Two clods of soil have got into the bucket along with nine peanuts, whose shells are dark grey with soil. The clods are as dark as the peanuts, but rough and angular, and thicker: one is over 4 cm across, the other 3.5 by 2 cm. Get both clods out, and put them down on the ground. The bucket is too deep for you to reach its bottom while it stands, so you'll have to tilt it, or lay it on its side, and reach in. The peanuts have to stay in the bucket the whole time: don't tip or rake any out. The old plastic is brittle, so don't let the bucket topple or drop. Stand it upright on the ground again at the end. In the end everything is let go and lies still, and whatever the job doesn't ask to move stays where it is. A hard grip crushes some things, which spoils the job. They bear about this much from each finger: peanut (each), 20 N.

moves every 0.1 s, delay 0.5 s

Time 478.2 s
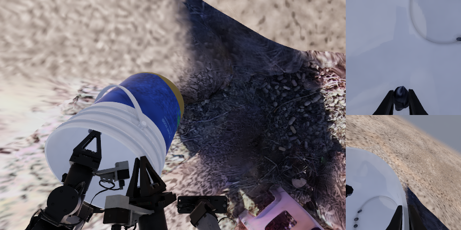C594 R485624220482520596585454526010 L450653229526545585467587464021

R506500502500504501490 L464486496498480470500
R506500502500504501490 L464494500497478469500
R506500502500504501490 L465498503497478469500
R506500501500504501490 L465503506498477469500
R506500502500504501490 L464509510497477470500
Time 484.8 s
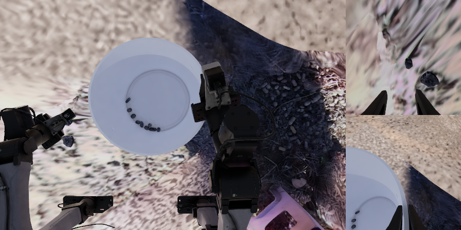C594 R521641265480556581597496526010 L398711230498598518555516418041

R495500509502494500490
R495500508503494500490
R495500509503495500490
R495500509503495500490
R495500509503495499490
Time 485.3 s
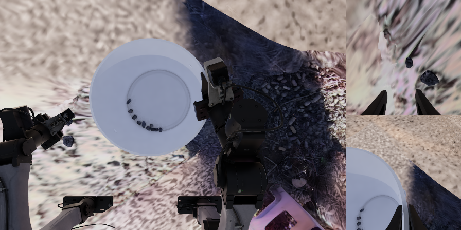C594 R521641266475557578595501530010 L398711230498598518554516418041

R495500508503495499490
R495500508503495499490
R495500507502496499490
R495501507502496499490
R495501507502497499490
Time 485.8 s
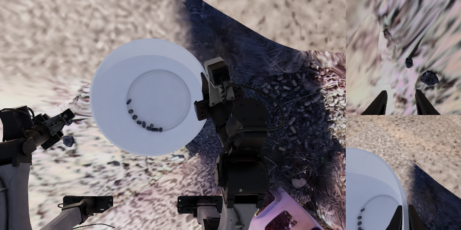C594 R521641266474558578595501530010 L398711230498598518554516418041

R496501506502497499490
R496501506502497499490
R495501506502497499490
R495501506502497499490
R495501506502497499490
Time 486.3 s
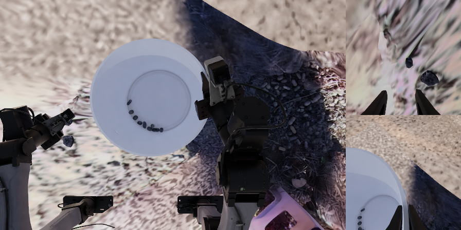C594 R521641266473558577595501532010 L398711230498598518554516418041

R495501506502497499490
R496501506502497499490
R495501506502497499490
R495501506502497499490
R495501506502497499490
R495501506502497499490
R496500506502497499540
R495500506502497499540
R498498506503498498539
R506487505508502495512
R510481503509504496506
R514475502511505496500
R516462496514505498500
R518449491518505499500
R517441487520505500500
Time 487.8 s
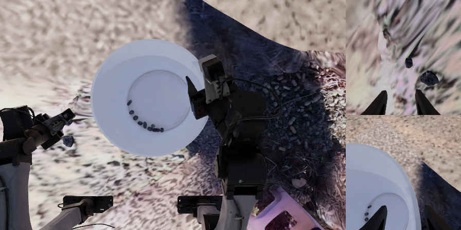C594 R517644266465559573592508538056 L398711230498598518554516418041

R518433484522505500500
R517431484522505500500
R516433485522505499500
R514439489521505499500
R513443490520506498500
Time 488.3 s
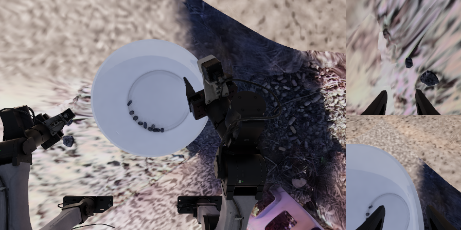C594 R517644266464559573592508538059 L398711230498598518554516418041

R513444491519506498500
R514446492519506498500
R514448492519506498500
R514448492519506498500
R512452493517505498500
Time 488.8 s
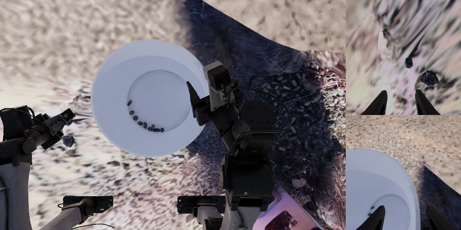C594 R518639263463555575592509539059 L398711230498598518554516418041

R509465496513504498500
R507481502508503498500
R505496506503503498500
R504503505
R502505504
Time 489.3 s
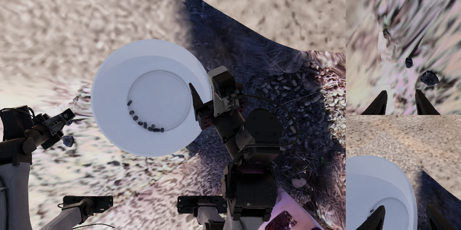C594 R519632261464549579592506538059 L398711230498598518554516418041

R501505503
R500506502
R499506502
R499505502
R499505502
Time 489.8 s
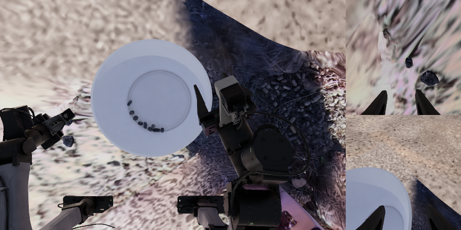C594 R521624260467541585593501536059 L398711230498598518554516418041

R499505501
R499505501
R499505501
R499505501
R499505501
R499505501
R499505501
R500504501
R500503501
R500502501
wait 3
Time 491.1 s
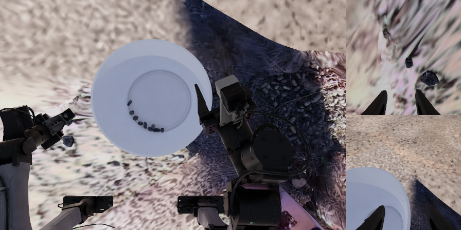C594 R522624261468541585594500535059 L398711230498598518554516418041

hold
hold
hold
hold
hold
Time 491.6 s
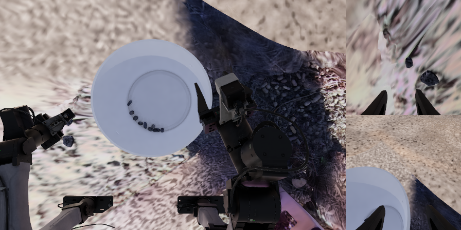C594 R522625261468542585594501535059 L398711230498598518554516418041

done
